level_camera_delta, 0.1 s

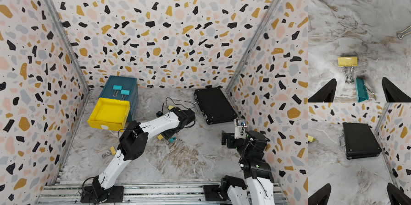R 417 664 385, 13 46 88, 98 -16 -5, 89. L 99 786 463, -20 92 35, 71 -11 69, 73. Camera 874, 2 75 66, 100 -3 0

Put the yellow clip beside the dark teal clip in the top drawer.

R500500500500500500500 L480513491493499510501
